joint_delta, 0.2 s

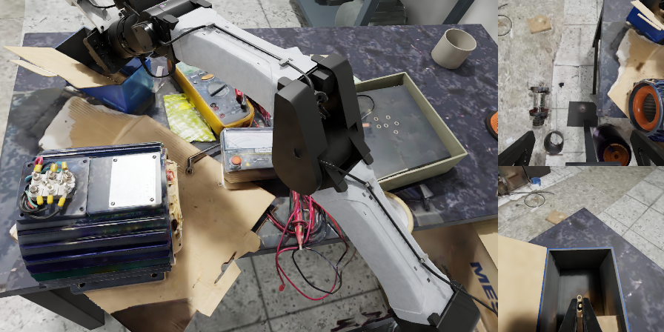R joints 30 154 143 -28 -11 -9, 583 81 93, 56 55 -62, 70 -71 0, 7. L joints 12 77 97 -83 6 11, 278 342 303, 47 -1 -89, -1 -100 0, 95. Camera 37 7 555, 47 -24 -85, -26 -96 13

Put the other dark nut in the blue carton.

R496528528491493495496
